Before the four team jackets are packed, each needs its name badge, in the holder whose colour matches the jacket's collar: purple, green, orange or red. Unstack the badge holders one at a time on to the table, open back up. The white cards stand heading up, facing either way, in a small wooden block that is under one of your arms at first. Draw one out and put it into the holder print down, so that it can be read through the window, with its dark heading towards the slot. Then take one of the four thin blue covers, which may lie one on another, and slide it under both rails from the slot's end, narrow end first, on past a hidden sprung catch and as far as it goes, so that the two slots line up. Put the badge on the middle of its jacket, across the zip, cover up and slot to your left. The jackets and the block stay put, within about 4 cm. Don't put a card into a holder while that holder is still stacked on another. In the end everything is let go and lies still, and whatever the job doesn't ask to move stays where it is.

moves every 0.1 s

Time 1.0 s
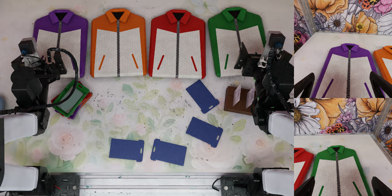C572 R581686352510529595600498491092 L419691352487527595599501513091

R500500492492501501460 L504500488495506501500
R501500483484501502460 L508501475490511502500
R502496477477502503460 L512500464487516504500
R502493476475503504480 L516502460484520505500
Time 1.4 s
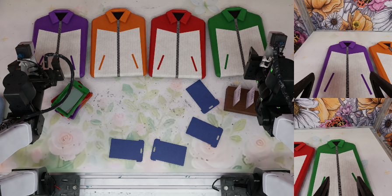C572 R581684348510540591600498490039 L420687345494531595600503505091

R501502472471503504489 L519512458480522505500
R501514466466503505500 L520520454476523505500
R502516463465503505500 L521523452475524505500
R502511462466503505500 L522520452475524504500
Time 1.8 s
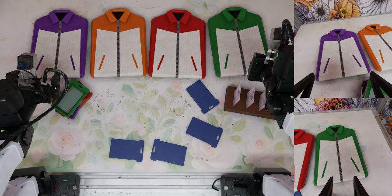C572 R581684341510564576599499488033 L423689333509547588599507486091

R502507461467503504500 L522513454477525504500
R501505460468503505500 L522509454478525504500
R500506460467503505500 L522509452479525503500
R500508459466503505500 L523511450479525503500
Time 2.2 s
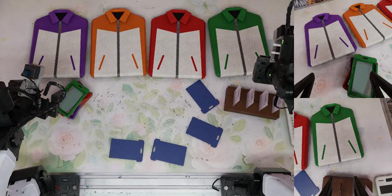C572 R582684332509583556599498486033 L427691321523564574593507465091

R499508466474502504500 L518509462484519502500
R499506465475502505500 L516514468485519501500
R499505466476502505500 L513517474486518501500
R499501473480502504500 L511514481489515501500
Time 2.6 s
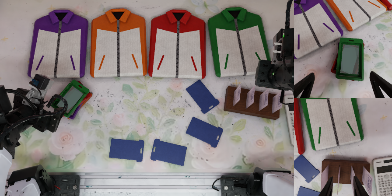C572 R582685325508593536599498484033 L430696311531575559587503450091

R498502473480502504500 L509506488494511500500
R498503472480502504500 L507498494498508500500
R499502473480502504500 L505493498501505499500
R499501477484502504500 L504492499501504499500
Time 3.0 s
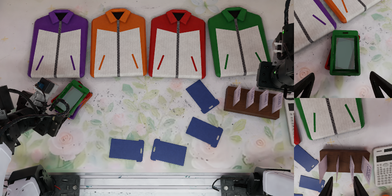C572 R582686320506598520599497483033 L431699309533578553584501445091

R498502481485501504500 L504493500501503498500
R497504484486501504500 L504493500501503498500
R497506486485501504500 L503494500
R498507487485501503500 L502496499
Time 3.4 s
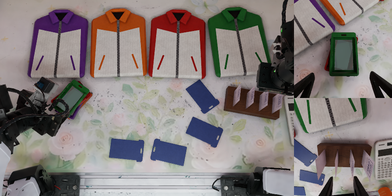C572 R582687317504599510598497483033 L431697309535577553583501444091

R498506487486502503500 L502499499
R498502488489501503500
R498499489492501503500
R498496490494501502500
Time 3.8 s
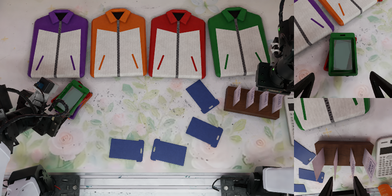C572 R582690317503600503598497482033 L432697309536577553582500443091

R498496491495501502500
R498497491495501502500
R498497491495501502500
R498498492496501502500
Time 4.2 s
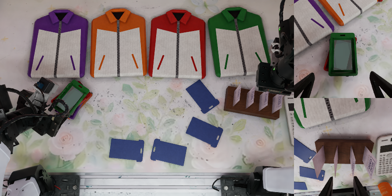C572 R582689315502600500598498482033 L432697309536577553582500443091

R499499494
R499500496
hold
hold
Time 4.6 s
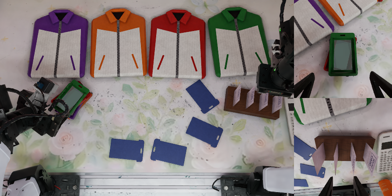C572 R581689314501600498598498481033 L432697309536577553582500443091

hold
hold
R489499503 L500510500
R478498504 L502519500
R467498505 L502525499
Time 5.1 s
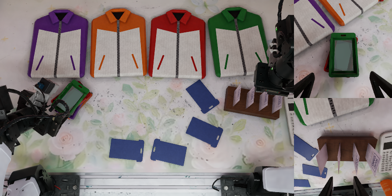C572 R578688315501600498598499481033 L432699309536576553582501443091

R462499505 L502526498
R469500503 L500519501
R479508502 L499514502
R487513501500503500500 L499511501
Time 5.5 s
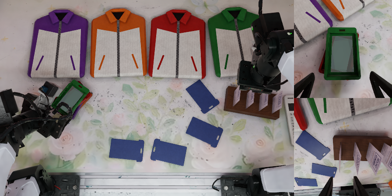C572 R569688316501600498598498482033 L432704309537576553582500443091

R491517502 L499510500
R493516500 L500509498
R495516499 L500508498
R497515499 L500508497
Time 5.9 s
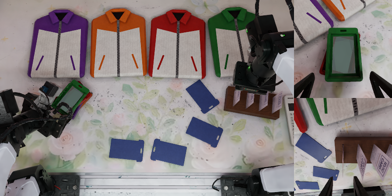C572 R567692317501600498598499480033 L432704310536576554582501443091

R497516499 L500508497
R497515499 L501508496
R497514499 L500506496
R498513498 L500503498
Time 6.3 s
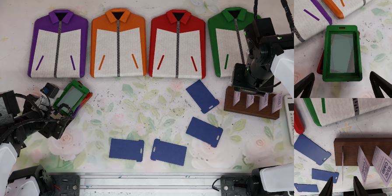C572 R567695317501600498598499479033 L432706309537576553582500443091

R498513498
R498511497
R498509498
R498507498
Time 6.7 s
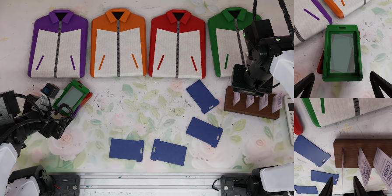C572 R567696317501600498598499479033 L432706309536577553582500443091

R498507497
R498507497
R498507496
R498505497
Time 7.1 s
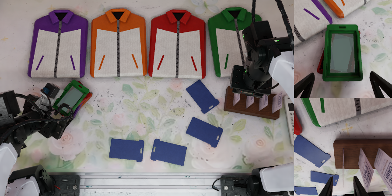C572 R567697316501600498598499480033 L432706309536577553582500443091

R498503498
hold
hold
hold
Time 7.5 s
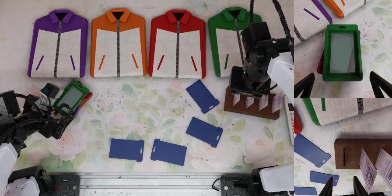C572 R567698316501600498598499480033 L432706309536577553582500443091

hold
hold
R501500500500500499467 L500500500500501500464
R501500500500500499467 L500500500500501500464
R501500500500500499487 L500500500500501500481
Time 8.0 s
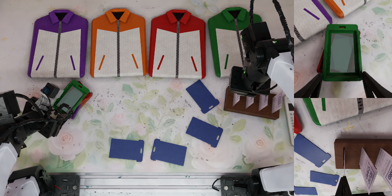C572 R567698316501600498598499481000 L432706309536577553582500443066

L500500500500501500491
L500500500500501500491
L500500500500501500491
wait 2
R500496500 L501493500
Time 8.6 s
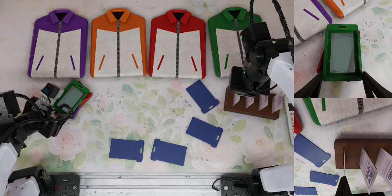C572 R567698316501600498598499480000 L432706309536577553582501443066

R500492500 L501487500
R500487501 L501477499
R500482501 L500467501
R500477501 L507469505502507500490
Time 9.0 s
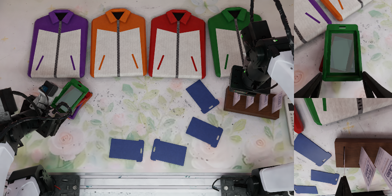C572 R566696316501600498598498481000 L432701309536577552581501442066

R500475501 L516477505501515499490
R500472500 L525490505500521498490
R501469499 L531495506500525498490
R501465499 L533496509502526498490
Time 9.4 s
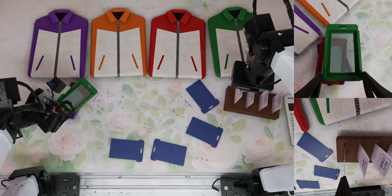C572 R566690317501600497598498481000 L439700310546579541569498427066

R501462498 L533493512504526497490
R501470497 L533492514506526497490
R501480496 L533493515506526497490
R501488495 L534493515506527496490
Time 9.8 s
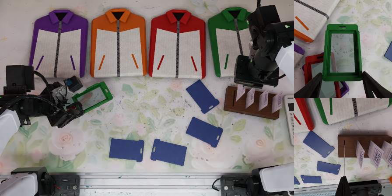C572 R566684317501600497598498481000 L448701312556579526547496412066

R501490497 L534493515506527496490
R501490499 L534494514506526496490
R501490500 L534495512505526495490
R500491501 L534496510504526495490
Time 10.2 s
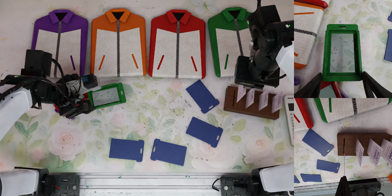C572 R566683316502600496598498481000 L458702316562578512522498402066

R500493501 L533496509502526495490
R501495500 L534497507502527496490
R501498500 L533497505501527496490
L533499503500527496490
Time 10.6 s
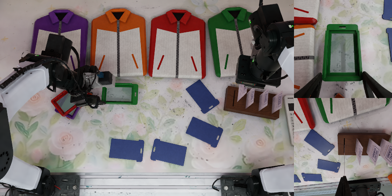C572 R566681316501600498598498481000 L467704321564577498494502400066

L532500500498526496490
L531501499498526496490
L530502497497526496490
L523508495497526496490
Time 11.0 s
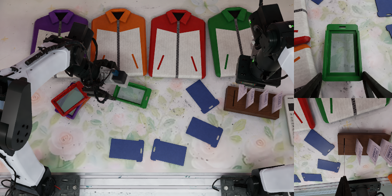C572 R566681316501600498598498481000 L477707324562577482468504405066

L517514492496526496490
L509516488495518497490
L504515487495511498490
L502508487496505500490
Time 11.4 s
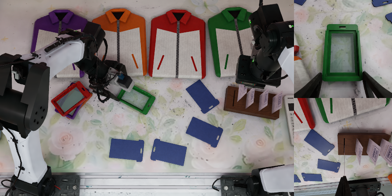C572 R566681316501600498598498481000 L480713324558576471452504413066

L503505489497503501490
L503505490497501502490
L501506490497501503490
L499505491496500503490
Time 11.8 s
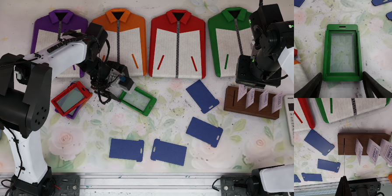C572 R566681316501600498598498481000 L481714324558576471450505414066

L498504491496499503490
R487498499505496504500 L497503492495499502525
R475496498510492508500 L497503492495499502525
R462499494513488511500 L494497493495499502517
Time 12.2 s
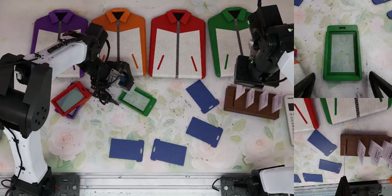C572 R564680316499600504599501484000 L481714324557577471450506414089

R454505493514485513500 L492491494495499502500
R464508496510489511500 L492491494495499502500
R462510499510489512500 L489480497496500502500
R458510501512489513500 L485471501496500502500
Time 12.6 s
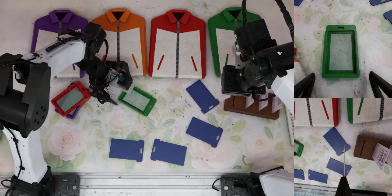C572 R554681314491599514599510495000 L480713324557576470449504414089

R464508499510490511500 L487473500497500502500
R460507500512490513500 L490476495498496509500
R457506502514490514500 L495479489499493515500
R464507501511492512500 L497481489499493514500
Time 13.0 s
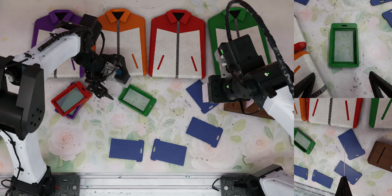C572 R543685312479595523598519511000 L477707327554580474451505413089

R459505500512490513500 L501485487500490517500
R456504503514490515500 L501492486499487520500
R464504502511492513500 L499495487499488518500
R474500503516474503500 L501495490501487519500
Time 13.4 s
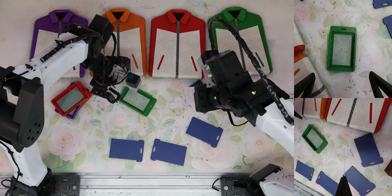C572 R533688311470591529594524523000 L480705324544587478455500411089

R485496507522457492500 L501496493503485521500
R490498505529441484500 L500501494504484524500
R493500503531433479500 L499504494505483525500
R494500502533429476500 L495502498498463522500
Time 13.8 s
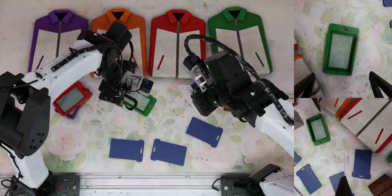C572 R531686313466588533571501570000 L482707321526596486467495406089

R495501500534426475500 L491498502493443518500
R495501500534425474500 L491496503488427514500
R495501500534425474500 L493495503486420512500
R496502500534425474500 L494494501485416511500
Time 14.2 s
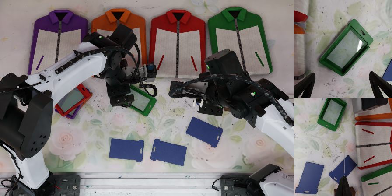C572 R531686315465587534505465594000 L482707321520597489528484405089

R496502500534424473500 L495494501485414511500
R481505498531441484500 L495494501485414511500
R466508495527457496500 L495494500485415511500
R468507495518474503500 L495494500489436508500
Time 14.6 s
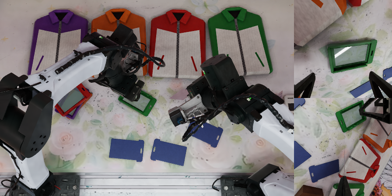C572 R527687314461585536453449571000 L482707321519598489582478448089

R462504497516481508500 L496494500489436508500
R456500501517484513500 L496494500488432509500
R462501499514487512500 L495494500490445507500
R459502498514488513500 L495494500490441508500
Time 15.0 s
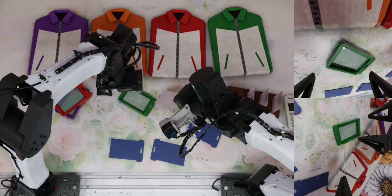C572 R517690312450577540444436553000 L482707321518598489598483509089

R455501500515487515500 L495494500488435508500
R461501499512489512500 L495494499491446507500
R464506500513489513500 L495494499489441508500
R465505501514489514500 L495494499489438508500
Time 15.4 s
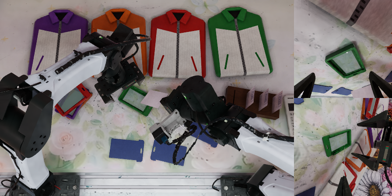C572 R507692312439568542445426540000 L482707322518598488581492559089

R469506499512490512500 L495494498490446508500
R472506502508492510500 L495494498493462506500
R475500506506495509500 L495493498496477504500
R479503506504496508500 L495494498498487503500
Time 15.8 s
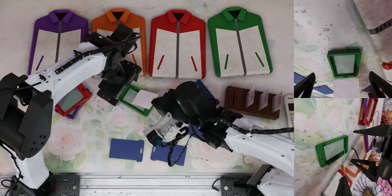C572 R501697313434562543447422533000 L482707322518598488556499583089

R482504503503496506500 L495494498499492503500
R485500501503497506500 L495494498500494503500
R487500500503497505500 L495494498500495503500
R488501500502497505500 L495494498500497502500
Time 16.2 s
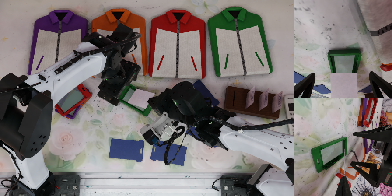C572 R499698314433560543448420531000 L482707322518598489552500585089

R490505500501498504500 L495494498
R490506500501498504500 L496496497
R490506500501498504500 L497499498
R491504499501498504500
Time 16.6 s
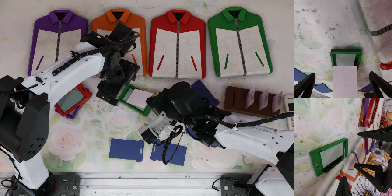C572 R497700315433560543448420530000 L481706321517598489551501586089

R493502498501498504500
R494499497501498504500
R495499497501498503500
R495501496500498503500
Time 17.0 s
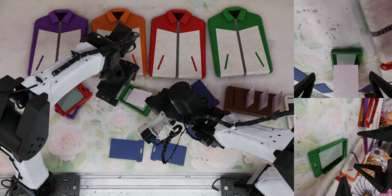C572 R497700315432559543449420530000 L481706321517598489551501586089

R495501496500498503500
R496502496
R498502497
R499501498
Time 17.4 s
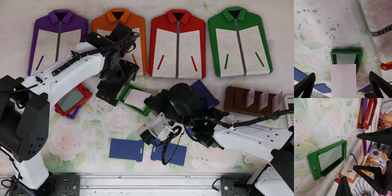C572 R496700314430558543450418528000 L481706321517598489551501586089

hold
hold
hold
hold
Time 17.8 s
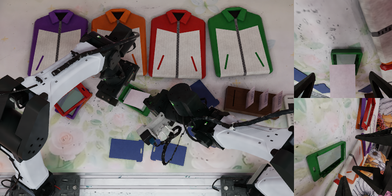C572 R495700314430557542450418528000 L481706321517598489551501586089

hold
R499502505 L500508504
R497503509 L500515507
R495502512 L500519510500501500500
R493496513 L500522509
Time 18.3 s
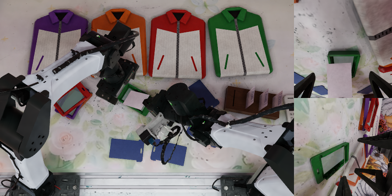C572 R495703314430558541450419530000 L481708323517598490551500586089

R495496511 L501522506
R498497509 L501519503
R499497507 L501517501
R499498507 L501518500
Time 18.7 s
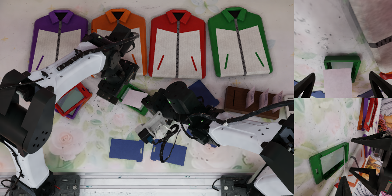C572 R494703315429558541450418529000 L481711324518598490552500586089

R499498507 L501516500
R500498507 L501516500
R500498506 L500516500
R500498506 L500514500
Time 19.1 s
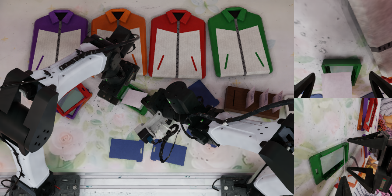C572 R494703315429558541450418529000 L481713324518598490552499586089

R500498506 L500513499
R501498506 L500510499
R501498504 L500510499
R500498502 L500509498
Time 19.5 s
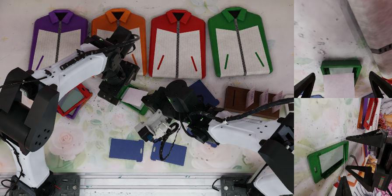C572 R494703317429558541450418529000 L481714325518598490552499585089

R500498501 L500509498
R500498501 L500508498
L500505499
hold
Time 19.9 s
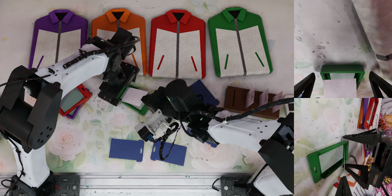C572 R494703317430558541450418529000 L481716324517598489552501585089

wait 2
R500497500 L497496502
R500496500 L493491504
R500496500 L494491504
R500492500 L495492503
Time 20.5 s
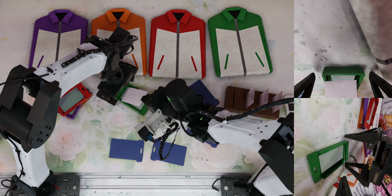C572 R494703317430558541449419529000 L479716325517598488552502586089

R500489500 L499492502
R498489503 L501494503
R497491506 L501496503
R497495506 L501497503
